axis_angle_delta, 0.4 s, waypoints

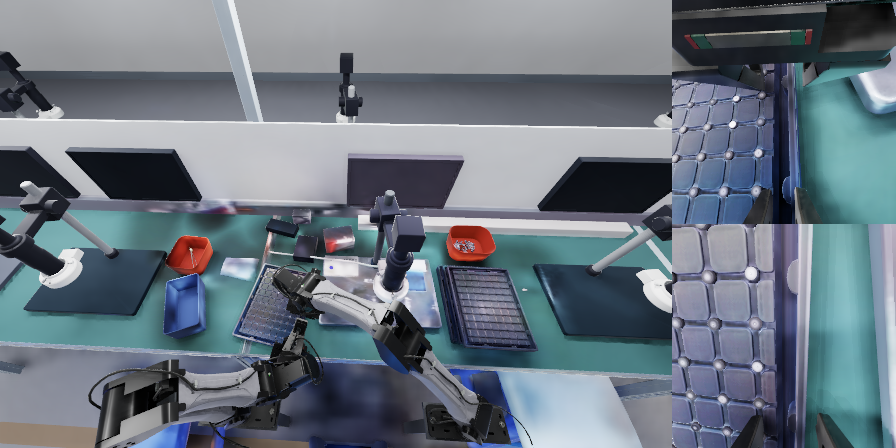R 281 156 24, 20 14 -97, -18 -97 -18, 33. L 190 174 23, 80 -3 -60, -20 -95 -22, 15. Camera -44 27 890, 62 4 -78, 5 -100 -1

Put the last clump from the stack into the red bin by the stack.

right position: -0.2 -0.3 -0.6; rotation: 0.39 0.55 -0.74 0.4; gripper: 1.6
left position: 0.0 0.2 0.0; rotation: 0.39 -0.50 0.77 0.4; gripper: 0.0
